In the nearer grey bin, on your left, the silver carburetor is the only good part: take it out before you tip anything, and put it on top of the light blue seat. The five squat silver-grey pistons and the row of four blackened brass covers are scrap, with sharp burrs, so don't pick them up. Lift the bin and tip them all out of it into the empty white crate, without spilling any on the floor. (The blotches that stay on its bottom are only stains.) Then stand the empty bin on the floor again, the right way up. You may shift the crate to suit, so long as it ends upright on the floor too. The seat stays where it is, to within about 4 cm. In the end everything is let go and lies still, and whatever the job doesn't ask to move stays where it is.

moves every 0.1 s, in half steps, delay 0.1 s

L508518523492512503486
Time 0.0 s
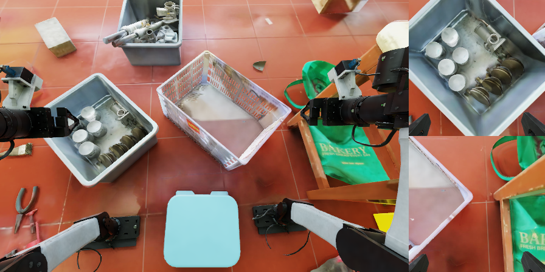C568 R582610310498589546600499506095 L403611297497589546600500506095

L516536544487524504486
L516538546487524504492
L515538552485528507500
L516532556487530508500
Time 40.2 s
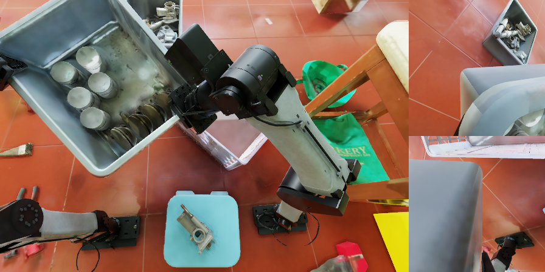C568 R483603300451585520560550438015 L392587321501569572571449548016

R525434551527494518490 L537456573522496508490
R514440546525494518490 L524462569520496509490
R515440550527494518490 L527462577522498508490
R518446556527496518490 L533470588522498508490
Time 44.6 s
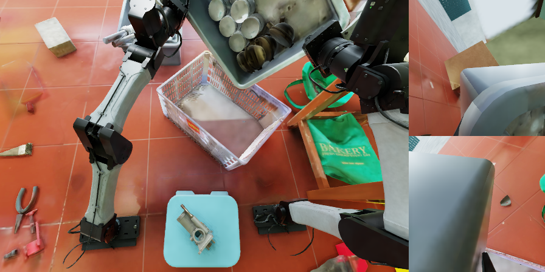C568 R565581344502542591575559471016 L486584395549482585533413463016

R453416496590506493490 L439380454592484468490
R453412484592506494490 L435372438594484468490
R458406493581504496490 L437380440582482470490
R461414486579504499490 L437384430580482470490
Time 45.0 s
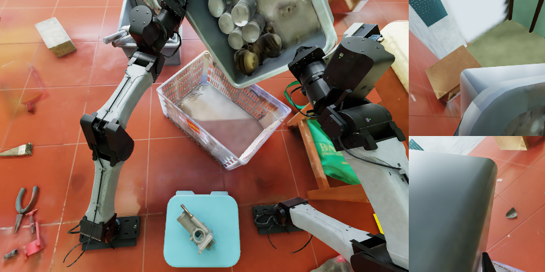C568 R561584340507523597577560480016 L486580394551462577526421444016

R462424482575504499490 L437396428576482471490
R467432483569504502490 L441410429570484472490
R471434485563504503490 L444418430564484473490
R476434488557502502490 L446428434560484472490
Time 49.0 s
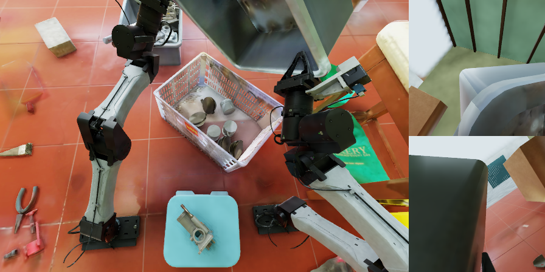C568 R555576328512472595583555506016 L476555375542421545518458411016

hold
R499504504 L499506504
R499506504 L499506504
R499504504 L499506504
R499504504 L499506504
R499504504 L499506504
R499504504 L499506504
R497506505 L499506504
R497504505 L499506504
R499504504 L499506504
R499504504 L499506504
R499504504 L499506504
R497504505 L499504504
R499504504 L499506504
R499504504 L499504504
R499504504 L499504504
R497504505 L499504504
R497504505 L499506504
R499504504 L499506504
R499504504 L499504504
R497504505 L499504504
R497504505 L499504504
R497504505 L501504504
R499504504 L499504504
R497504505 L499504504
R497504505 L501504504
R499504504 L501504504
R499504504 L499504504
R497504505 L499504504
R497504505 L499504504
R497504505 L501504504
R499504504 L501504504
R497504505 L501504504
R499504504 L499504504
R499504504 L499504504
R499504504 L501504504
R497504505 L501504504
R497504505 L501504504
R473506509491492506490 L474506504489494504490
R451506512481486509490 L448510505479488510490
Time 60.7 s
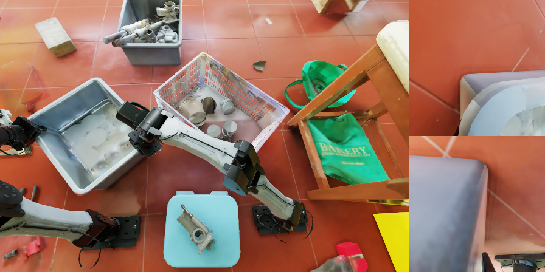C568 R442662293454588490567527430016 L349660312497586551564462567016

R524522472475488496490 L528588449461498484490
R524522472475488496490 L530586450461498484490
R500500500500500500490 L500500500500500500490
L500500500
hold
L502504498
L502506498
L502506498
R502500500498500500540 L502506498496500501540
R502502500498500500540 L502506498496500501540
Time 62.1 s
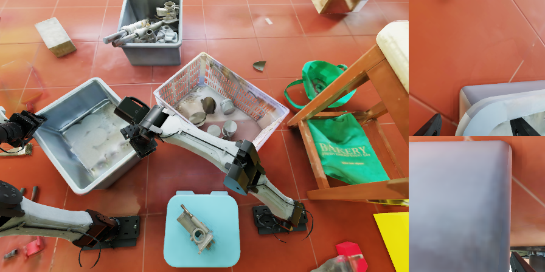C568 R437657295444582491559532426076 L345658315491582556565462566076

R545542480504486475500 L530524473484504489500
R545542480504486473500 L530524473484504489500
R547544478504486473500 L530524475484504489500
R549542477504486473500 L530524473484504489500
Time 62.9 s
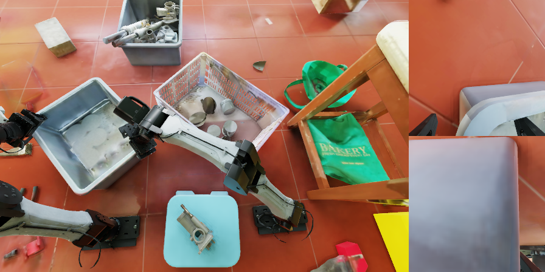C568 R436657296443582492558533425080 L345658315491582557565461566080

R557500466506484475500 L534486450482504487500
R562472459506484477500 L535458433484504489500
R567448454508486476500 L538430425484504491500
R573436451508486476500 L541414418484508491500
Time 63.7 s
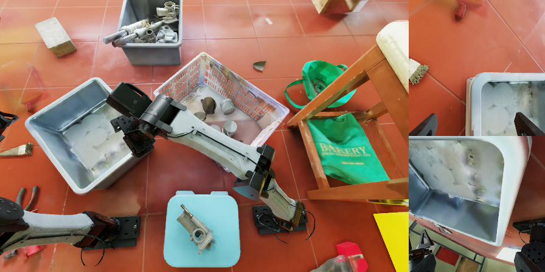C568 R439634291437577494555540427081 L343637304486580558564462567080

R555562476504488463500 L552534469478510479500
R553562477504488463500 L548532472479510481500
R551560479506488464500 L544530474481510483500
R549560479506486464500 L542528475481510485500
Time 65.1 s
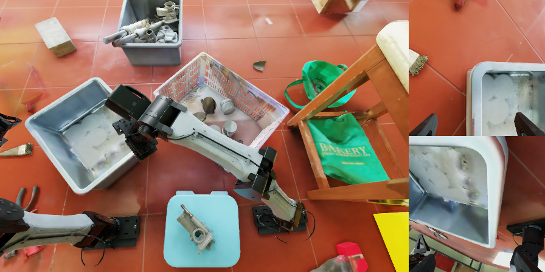C568 R442635290442581495558538428081 L345638302491583556564462567080

R530540487499490480500 L528520483488504488500
R528532487499490482500 L522518484488502490500
R526528487499490484500 L520516486490502490500
R526526487499492484500 L520516486490500490500
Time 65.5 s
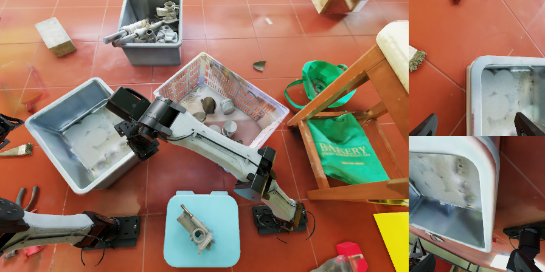C568 R443637290444583495560536428081 L347638301492584554565463566080

R524526488499492484500 L520516486490500490500
R524526488499492484500 L518516487490500490500
R524526488497492484500 L518516487490500490500
R522524488498492486500 L518516487490500490500
R522524488498492486500 L518516487490500490500
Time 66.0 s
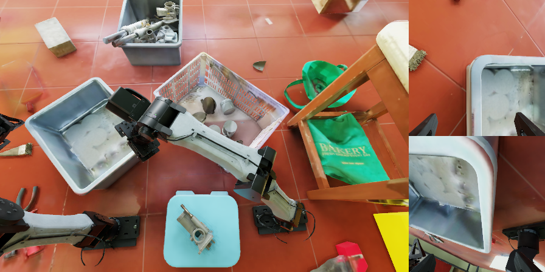C568 R443637290445583495560536428081 L347638301493584554565463566080

R522526488498492486500 L518516487490500490500
R522526488498492486500 L516514489490500491500
R522526488498492486500 L511510492493500495500
R522526488498492486500 L506508497
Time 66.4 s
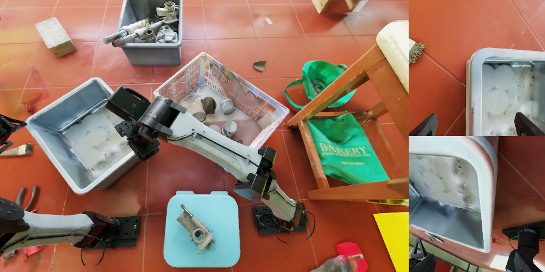C568 R444637290445583495560536428081 L349639300496585552564462567080

R522526488498492486500 L500506498
R520526488498492486500 L500504498
R517522491498494488500 L500504498
R511518494499496492500 L500504498
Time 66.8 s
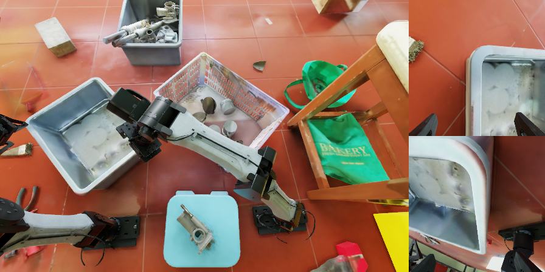C568 R445638289447585494563534430081 L349640300496586552564462567080

R505516495499498494500 L500504500
R504514497 L500504500
R502512498 L500504500
R502512498 L500504500
R502512498 L498504500
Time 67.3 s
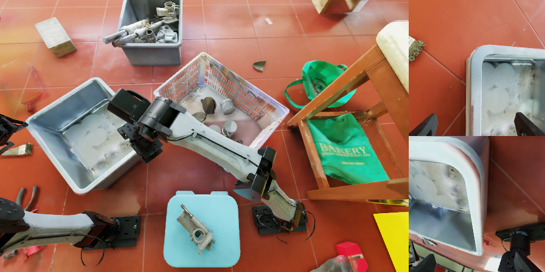C568 R446639288449586493564533430081 L349640299496586551564463568080

R502512498 L498504500
R502512498
R502512498
R502512498
R502512498
R502512498
R502512498
R500510498
R500510500
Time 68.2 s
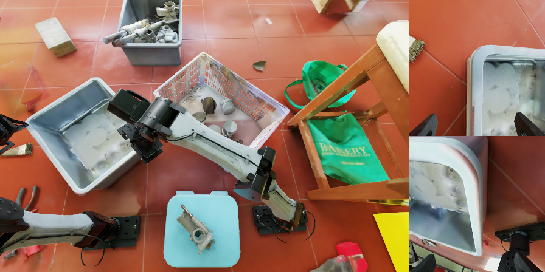C568 R446639288449586493564532430081 L349640299496586551563463568080

R500510500
R500510500
R500508500
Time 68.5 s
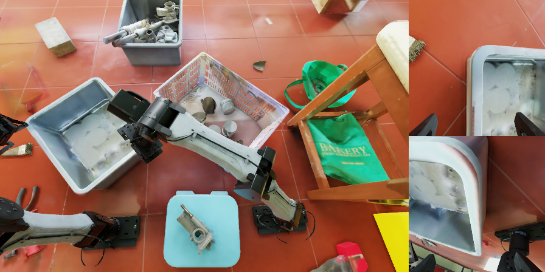C568 R446639288449586493564532431081 L349640300496586551563463568080

done
